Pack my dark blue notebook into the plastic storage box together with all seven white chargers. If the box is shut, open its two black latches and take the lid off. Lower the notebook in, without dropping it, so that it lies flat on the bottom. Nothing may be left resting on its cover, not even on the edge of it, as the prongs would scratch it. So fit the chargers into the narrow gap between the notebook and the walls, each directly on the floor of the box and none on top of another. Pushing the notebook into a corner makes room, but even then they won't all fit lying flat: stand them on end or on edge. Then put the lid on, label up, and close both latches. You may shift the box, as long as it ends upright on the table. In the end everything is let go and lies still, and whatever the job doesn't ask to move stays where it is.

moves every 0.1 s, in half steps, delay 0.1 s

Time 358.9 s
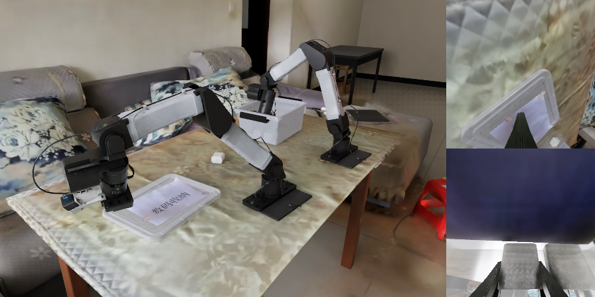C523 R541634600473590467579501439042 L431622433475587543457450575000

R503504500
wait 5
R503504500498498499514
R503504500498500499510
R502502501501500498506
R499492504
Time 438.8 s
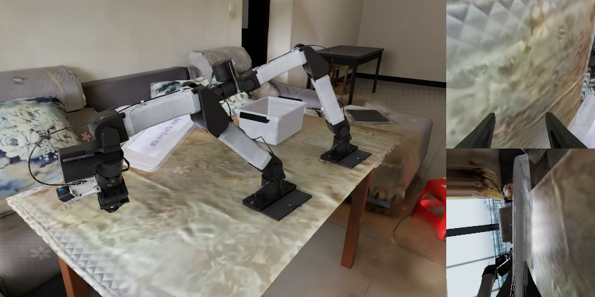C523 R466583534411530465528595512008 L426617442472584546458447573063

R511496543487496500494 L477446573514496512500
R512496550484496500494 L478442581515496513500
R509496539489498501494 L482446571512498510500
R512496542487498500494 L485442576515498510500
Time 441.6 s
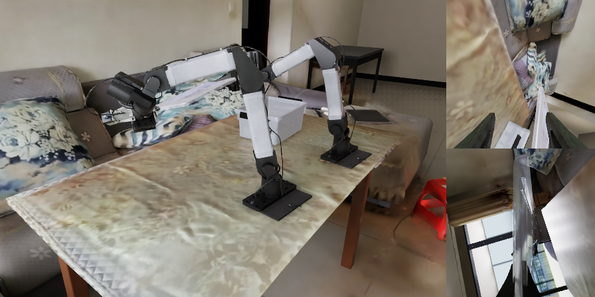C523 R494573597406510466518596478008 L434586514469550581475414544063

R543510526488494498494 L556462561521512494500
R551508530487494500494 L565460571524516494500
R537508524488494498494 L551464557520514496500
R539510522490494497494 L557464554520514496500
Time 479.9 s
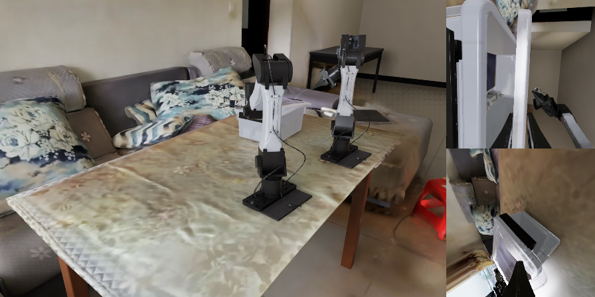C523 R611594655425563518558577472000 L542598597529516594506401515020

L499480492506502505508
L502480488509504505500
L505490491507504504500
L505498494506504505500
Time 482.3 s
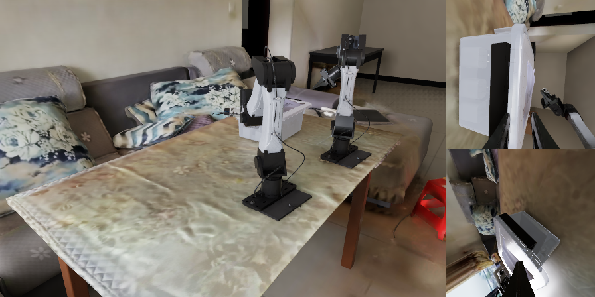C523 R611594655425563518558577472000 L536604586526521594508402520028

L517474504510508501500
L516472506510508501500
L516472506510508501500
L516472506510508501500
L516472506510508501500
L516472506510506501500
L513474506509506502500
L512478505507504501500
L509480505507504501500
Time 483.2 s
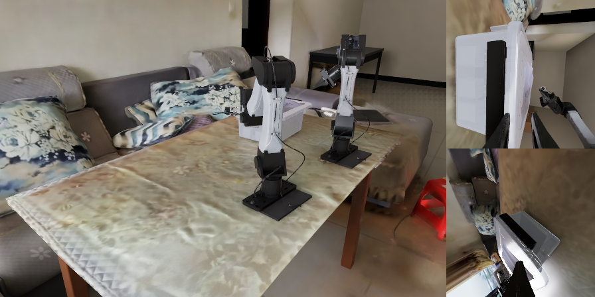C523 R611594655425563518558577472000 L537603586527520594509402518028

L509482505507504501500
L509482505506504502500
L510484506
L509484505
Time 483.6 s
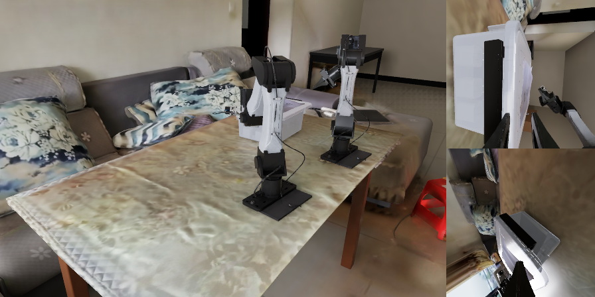C523 R611594655425563518558577472000 L537602586527519594509402517028

L509486505
L509486505
L509486505
L509486505
L509486505
L509486505
L506486505
L503488505
L503490505
L503490505
L503490505
L503490505
L503490505
L503490505
L503490505
L503494503
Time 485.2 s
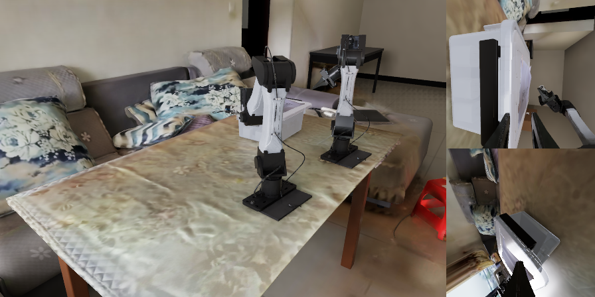C523 R611594655425563518558577472000 L537601587528518594510402516028

hold
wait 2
R497492503501500496500 L500494497
R493484505 L495492493
R485482505498498490500 L492466494
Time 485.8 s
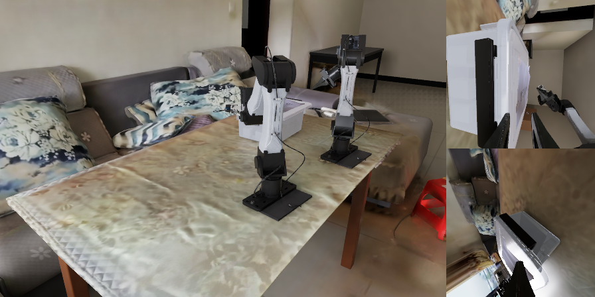C523 R611595655425564518558576471000 L538599587528517594510402515028

R475478505495498485500 L490446497503500500500
R465482504492496482500 L492420501
R463490503490498481500 L489412504504498501500
R468494504490500481500 L487420521492492503540
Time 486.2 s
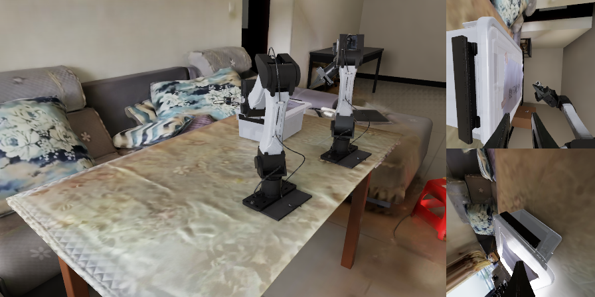C523 R606593655429569513563571470000 L539589586530517594510402515028

R469498502490502478500 L488424539484488507540
R480496504493502484500 L486446535489488509540
R479496503493502484500 L489470543484486515523
R476496503493502481500 L491504553469482518511
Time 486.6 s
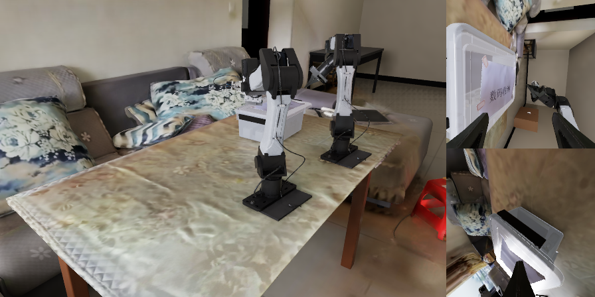C523 R601593655434575509569564467000 L538578591527527592512404525089

R467500501493502478500 L494514563464482524500
R465502501493504478500 L491522560463480531500
R469504502494506476500 L488530548463482534500
R471502504495506475500 L489532541463482537500
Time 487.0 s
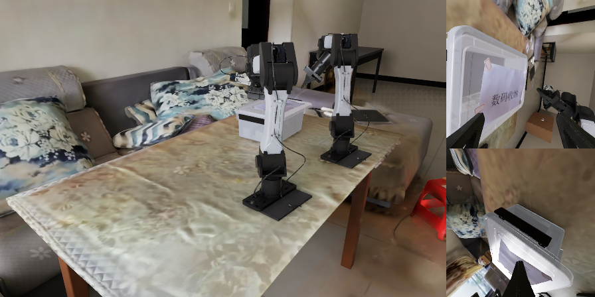C523 R595594653441581503575556464000 L542579599518550585522414546089

R475500508498506477500 L488534532465484538500
R478500510501506480500 L491536526465488541500
R484502510501508483500 L490540518465490544500
R485502511503506484500 L490540512465492544500
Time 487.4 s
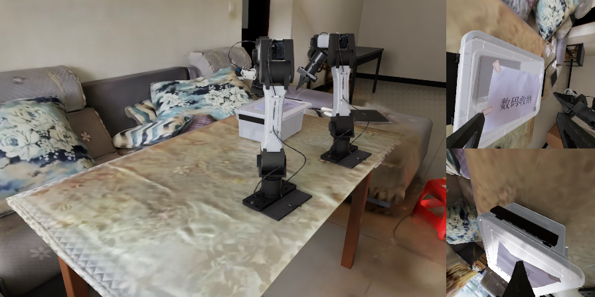C523 R590596652449586501579548462000 L544581601506568573535430562089

R488504508502506486500 L489542507467494545500
R489506507503506487500 L487542502467496545500
R492508506502504488500 L488546498467498548500
R493512502501504490500 L488548495467498548500
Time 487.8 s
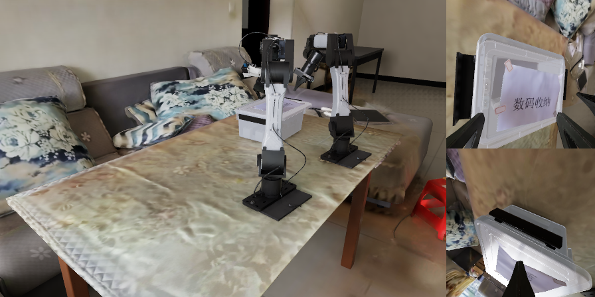C523 R588597653453588502581544460000 L546584600493580560549451572089

R497516500501502493500 L487554494472500545500
R497518500500502494500 L484558494475500542500
R498516499 L481562492478498532500
R498512499 L481562494482496524500
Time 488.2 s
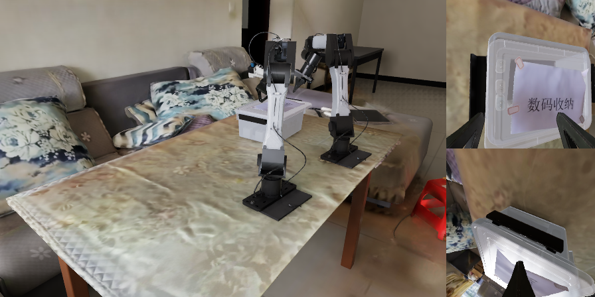C523 R588599653455589502581542459000 L547590598480584551559469575089

R498512499 L481560494484496518500
R498510499 L480558493487496515500
R497510500 L482566493487496512500
R498510499 L485564493488496511500
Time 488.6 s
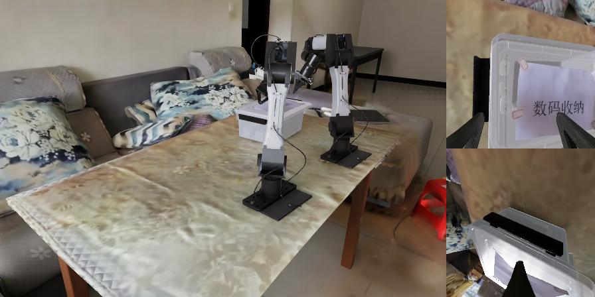C523 R588600653455589502581542459000 L547592598477584550560472575089

R498510499 L485560493487496510500
R498508499 L485554493489496509500
R498506499 L487550494489494509500
R497504500 L487552491488494508500
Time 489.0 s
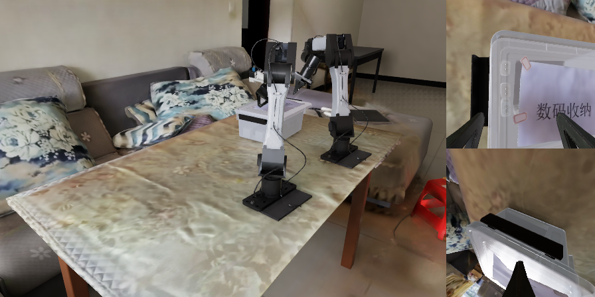C523 R588601653455589501581542459000 L546595598477584549560473575089

R497506500 L487542491491494508500
R497508500 L487538491491494508500
R498508499 L487536491491494508500
R497504497 L488534492491494508500
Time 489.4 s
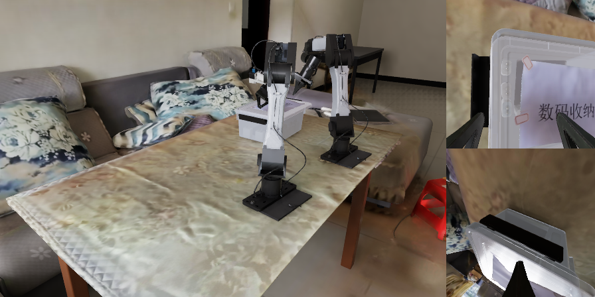C523 R588602653455589501581542459000 L546595598476584549560473575089

L488534492492496506500
L487534494492494506500
L488534492491494508500
L488534492491494508500
L487534494492494506500
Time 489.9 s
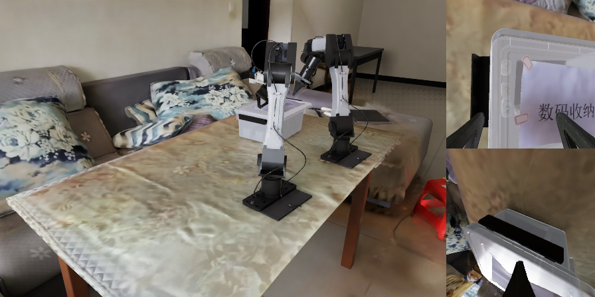C523 R587603653455589501581541459000 L547595598476584549560473575089

L487534494492494506500
L485534493492494506500
L485534493492494506500
L485536493492494506500
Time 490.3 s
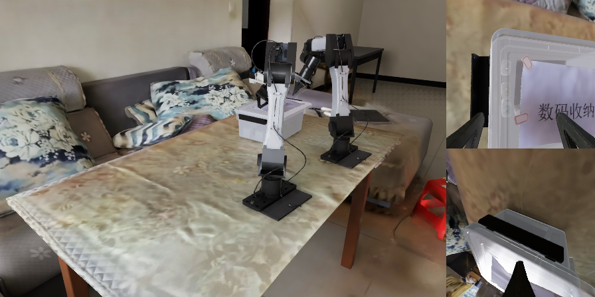C523 R588602653456590502582541459000 L547595598476584549560473575089

L485536493492494506500
L487536491491494508500
L487534491491494508500
L485534493492494506500
L482544490489492509500
L479554487485492511500
L476560485484490513500
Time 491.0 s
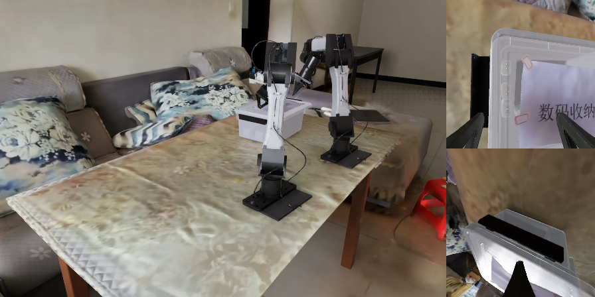C523 R587602653456590502582541459000 L546596598476584549560473575089

L478558486485490511500
L481556489487492510500
L482552490487492510500
L488536495492494506500
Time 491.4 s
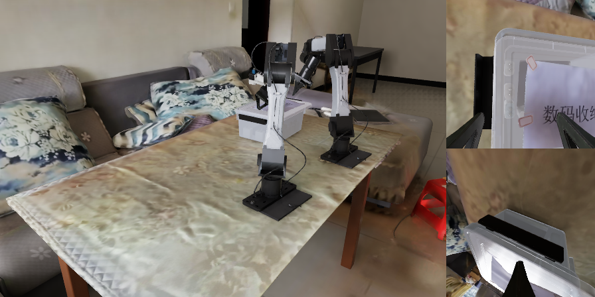C523 R587602653456590502582541459000 L546597597474584548560475576089

L494520498496496502500
L494522498495496503500
L494522498495496503500
L494522498495496503500
L493522499495496503500
L494522498495496503500
L494522498495496503500
L493522499495496503500
L493522499495496503500
L494522498495496503500
L493522499495496503500
L493522499495496503500
L494522498495496503500
L494522498495496503500
L493528499495496503500
L491534498492494503500
L490538497490494505500
L490538497490494505500
L490536497492494503500
L491526498495496503500
L494516498496498502500
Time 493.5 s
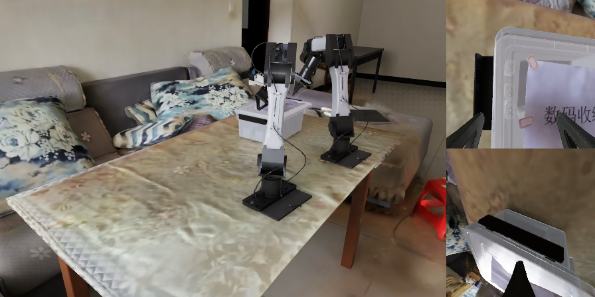C523 R587602653456590502582541459000 L546598597474584547560476576089

L494516498
L494518498
L494518498
L494518498
L494518498
L494518498
L494516498
L494516498
L494516498
L494516498
L494516498
L496516499
L497514497
L497510497
L496508499
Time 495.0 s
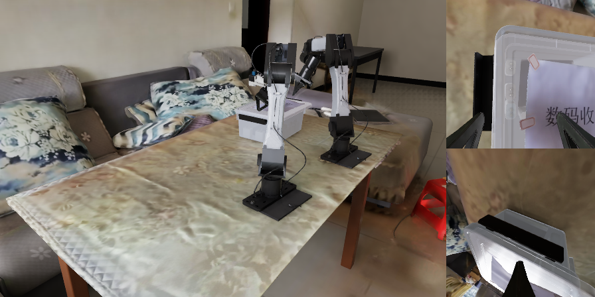C523 R587602653456590502582541459000 L546599597474585547560477576089

L496508499
L496508499
L498508499
L498508499
L496508499
L496508499
L496508499
L498508499
L498508499
R500504500 L496512499
R502508501 L496516499
R500516503 L496526499
R500524503 L496532499
R500528503 L496538499
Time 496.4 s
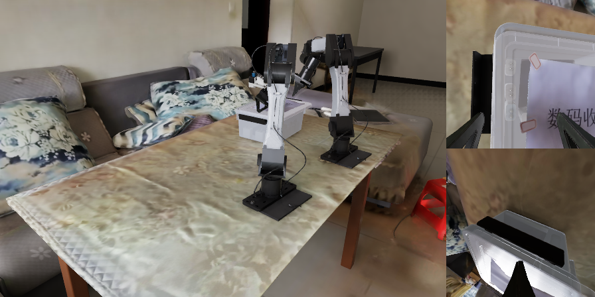C523 R587604653456590503582541460000 L546601597474584547560476576089

R502532501 L496540499
R502528501 L497536497
R502528501 L495534496
R500520500 L496522499
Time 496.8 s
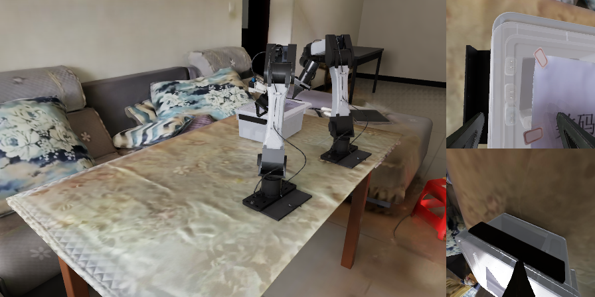C523 R587608654456590503582541460000 L546606597474584547560476576089

R501514498 L499512502
R498510496 L502502507502498501500
R498506496 L502498510
R497504495 L501496514
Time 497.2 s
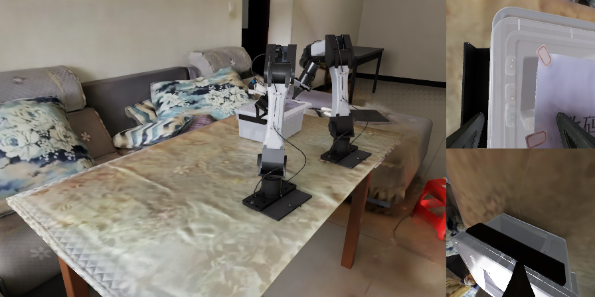C523 R587609653456590503582541460000 L546607597474585547560477576089

R497502495 L503494515
R497500495 L503494515
R498498496 L502494510
R497496497 L502494507
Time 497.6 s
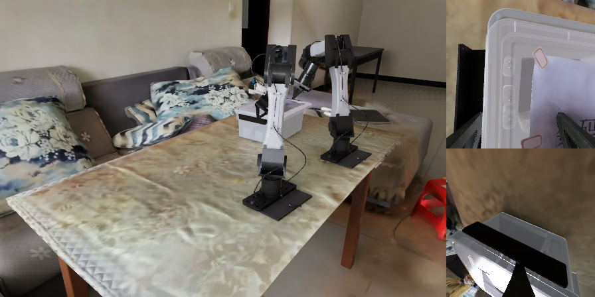C523 R587609653456590502582541459000 L546607599474584547560476576089

R497498497 L502498501
L500502497497498503500
L500504497
hold
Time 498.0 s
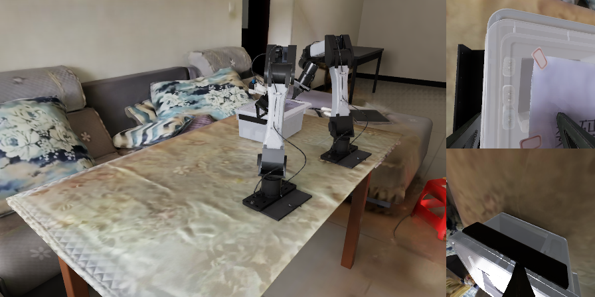C523 R587609653456590502582541459000 L546607599473584547560476577089

hold
hold
hold
hold
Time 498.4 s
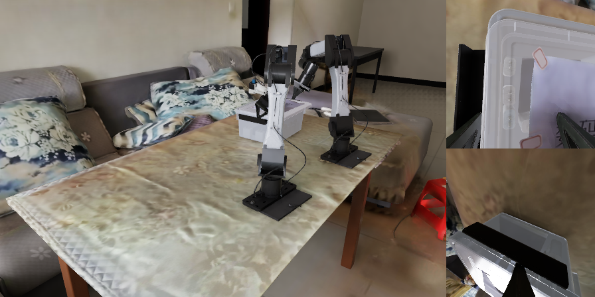C523 R587609653456590502582541459000 L546607599473584546559477577089

hold
hold
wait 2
L502502501
R497500497 L502502504
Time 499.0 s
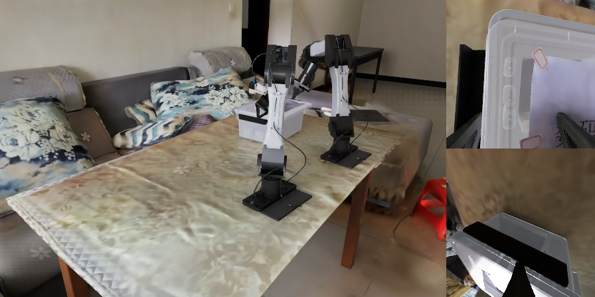C523 R587609653457590503582541459000 L546607599472584546559478577089

R497500495 L502502510
R495500493 L504502514
R494500492 L505502512
R494502492 L505502512
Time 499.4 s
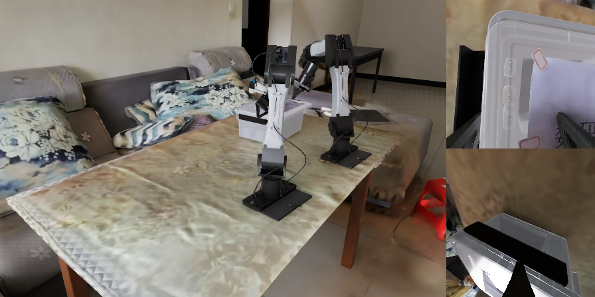C523 R587609653457590504582541459000 L546607599471585545559479578090

R492502491 L505500512
R492502491 L507498511504502495500
R494502492 L507486511507502495500
R492502494 L508476512508502494500
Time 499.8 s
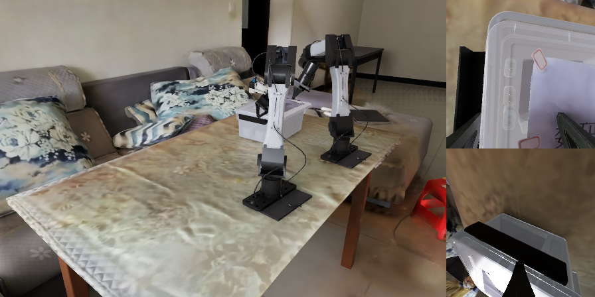C523 R587609653457590504582541459000 L546607599471585544559479578090

R492502494 L508470509513502490500
R492502494 L506466505516502487500
R492502494 L505456504524502481500
R492502494 L507444504532502475500
R492502494 L509434502537504469500
R492502494 L508426499540504466500
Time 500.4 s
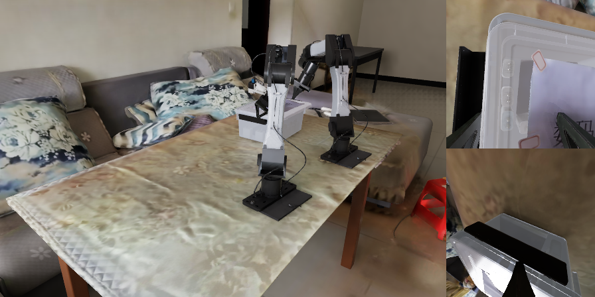C523 R587609653457590504582541459000 L545606599476583551557470576090

R494502495 L508424497544506461491
R494502495 L506422492544508458491
R494502495 L505426491545512454484
R494502495 L506428490546516452488
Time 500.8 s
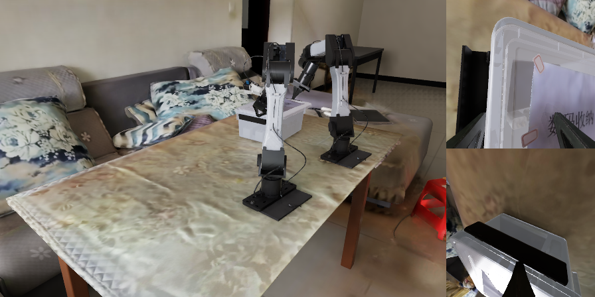C523 R587609653457590505582541459000 L543603598488576563551450570076

R492502494 L509432489547518451488
R494502495 L512432489546522452493
R494502495 L515432489546524452490
R495502496 L517432486547526454492
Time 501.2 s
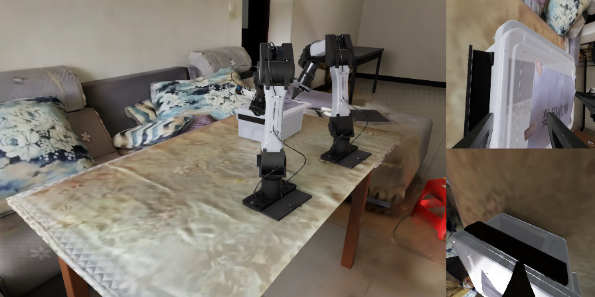C523 R587609652457590504582541460000 L540602596505564576539428558062

R495502496 L520432486547528454489
R494502498 L524432484549530455492
R494502498 L529438488546530458482
R495502496 L532444488542530460484
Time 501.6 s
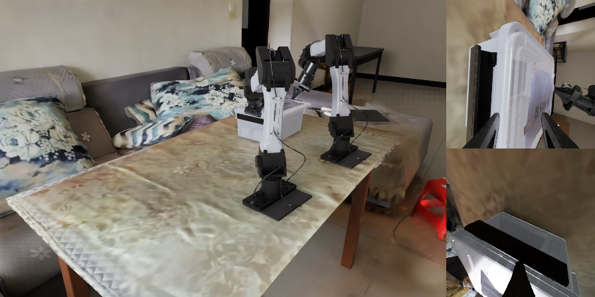C523 R586609652457590504582541460000 L537602596519546587525412541045

R495502496 L541446498534528469491
R495502496 L548450509528528477500
R495502496 L551462512521524484500
R495502496 L541478511513518488500
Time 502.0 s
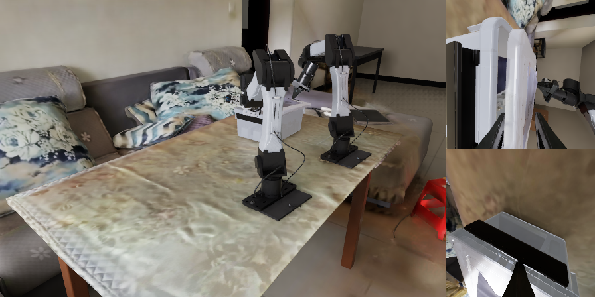C523 R586609652457590504582541460000 L539598598529531591517405527037

R495502496 L532478506512514492500
R495502496 L527472502511512493500
R497500500 L521472497511510496491
R497498503 L518476494510510498491
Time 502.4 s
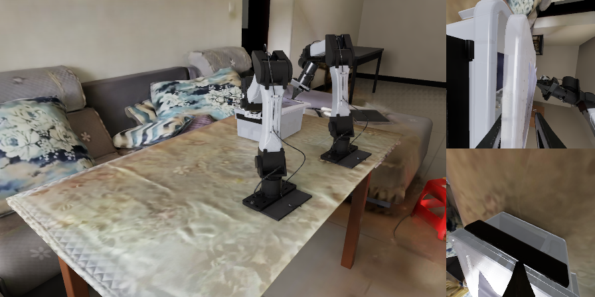C523 R586609652457590504582541460000 L541600599531529590514405526032

R501496511 L516480493510510498482
R506494521 L515484492510510498482
R508492528 L516486490508510499486
R511496530 L515498486504510498488
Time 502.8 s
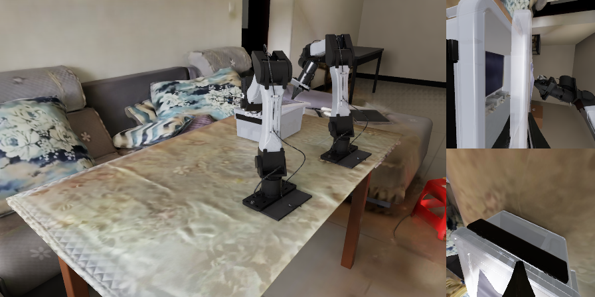C523 R586608651456590502582541459000 L541597600532525591515403521014

R515496534 L513508485500508497489
R515496531506500500500 L513512485497508500490
R515498526506500500500 L513510488499508502491
R516500524507500498500 L512508489499508502495
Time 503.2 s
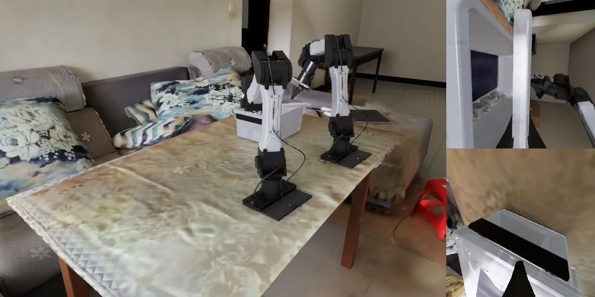C523 R586607651456590500582540459000 L541595600533522592513403518011

R518500526507502498500 L512510489497508503495
R518502526507502498500 L510512488497508503495
R516502524507502498500 L510510488497508503490
R516502524507502498500 L510512488497508503490
R517502523505502497500 L510512488497508503490
R519502521 L510512488497508503490
R517502523505502497500 L512512486497508503490
R518502526507502498500 L510512488497508503490
R518502526507502498500 L510512488497508503490
R517502523505502497500 L510512488497508503490
R517502523505502497500 L512512486497508503490
R518502526505502497500 L512512486497508503490
R518502526507502498500 L510512488497508503490
R517496523508502497500 L512500489499506504490
R516490521508502497500 L512488492502506504490
R514478517508502497500 L511470493502506504490
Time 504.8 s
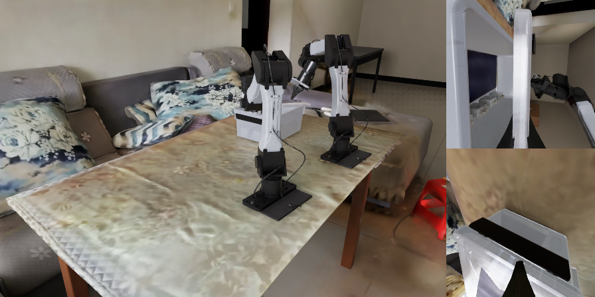C523 R586607651455589500581541459000 L541595601533521592513402518010

R512464513510502498500 L512454495505506504490
R516458519508502497500 L512446495506506502490
R519454527508502497500 L514446493506506502491
R537444542513504500500 L512446492506506502492
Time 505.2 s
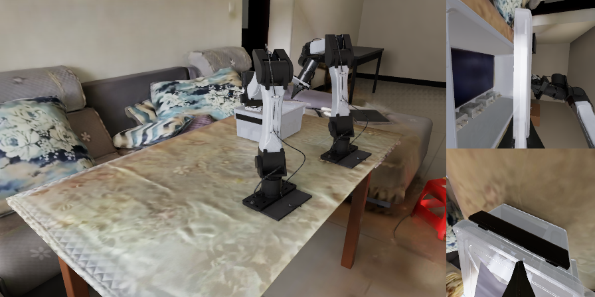C523 R585603648454589496581540457000 L542590601534523591514403519009

R558444549514506502500 L512440492506506502492
R583456542512508508500 L512438492507506501492
R602468537510512513500 L515434492510506501492
R595480531508510512500 L513438490510506501492
